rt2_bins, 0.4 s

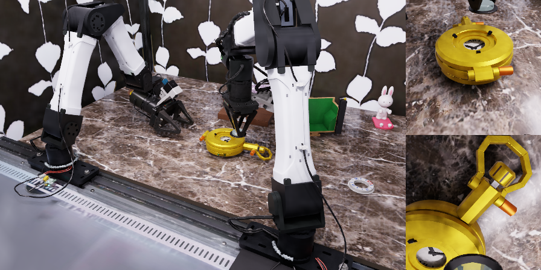R 279 -64 85, 0 0 -100, -72 -70 0, 31. L 300 123 39, -5 -95 -31, -100 5 0, 62. Camera -500 -400 527, 76 44 -48, 49 -87 -1

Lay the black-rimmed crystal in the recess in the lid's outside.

0 136 147 127 131 127 138 206 128 128 128 128 128 128 87
